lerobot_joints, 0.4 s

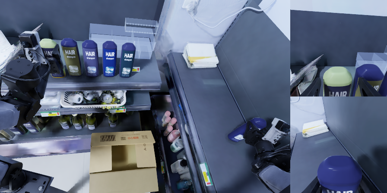R joints -41 96 40 39 -36 -9, 400 -515 152, 97 -6 -24, -7 -100 -4, 55. L joints -4 71 28 47 -21 -3, 390 351 261, 95 30 5, 30 -95 6, 66. Camera -1 2 698, 58 -4 -82, 21 -96 20
{"right_j1.pos": -40.6, "right_j2.pos": 96.2, "right_j3.pos": 40.2, "right_j4.pos": 39.2, "right_j5.pos": -35.6, "right_j6.pos": -8.7, "right_grip.pos": 60, "left_j1.pos": -3.8, "left_j2.pos": 71.5, "left_j3.pos": 28.1, "left_j4.pos": 46.9, "left_j5.pos": -21.1, "left_j6.pos": -3.1, "left_grip.pos": 71}

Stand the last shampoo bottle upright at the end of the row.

{"right_j1.pos": -30.0, "right_j2.pos": 86.6, "right_j3.pos": 41.9, "right_j4.pos": 32.8, "right_j5.pos": -29.1, "right_j6.pos": -6.6, "right_grip.pos": 16, "left_j1.pos": -8.5, "left_j2.pos": 60.2, "left_j3.pos": 22.4, "left_j4.pos": 34.7, "left_j5.pos": -27.1, "left_j6.pos": -3.7, "left_grip.pos": 71}
